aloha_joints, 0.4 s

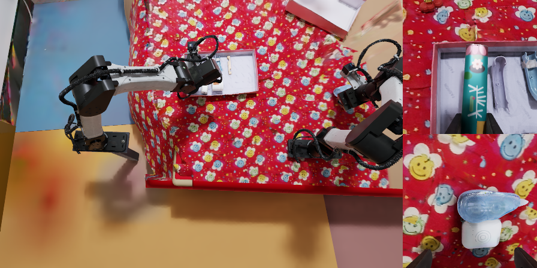R joints -36 73 41 -46 -6 -63, 198 -532 60, 23 -3 -97, 44 -89 13, 80. L joints -65 113 78 -33 -36 -61, 274 54 88, 66 -3 -75, 4 -100 7, 22. Camera -161 10 917, 22 1 -98, 4 -100 -1
[-1.135, 1.973, 1.358, -0.569, -0.622, -1.073, 0.23, -0.631, 1.273, 0.716, -0.807, -0.106, -1.095, 0.85]

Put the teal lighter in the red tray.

[-1.142, 1.974, 1.333, -0.539, -0.683, -1.115, 0.00, -0.726, 1.393, 0.771, -0.779, -0.154, -1.171, 0.85]
